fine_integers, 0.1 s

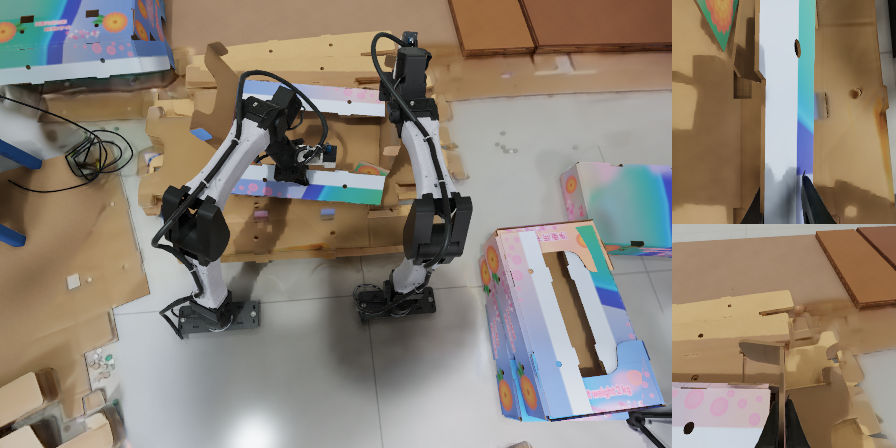R 503 -258 288, 85 -12 -52, -14 -99 1, 3. L 294 -15 187, -12 -39 -91, -99 13 8, 21. Camera -151 -29 1017, 36 -6 -93, -8 -100 3
50250,-25807,28785,26709,-1778,14993,283,29449,-1469,18684,18368,-20598,3038,2070

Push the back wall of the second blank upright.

50253,-25795,28787,26705,-1750,14991,0,29124,-1372,19370,18327,-20565,3124,1486
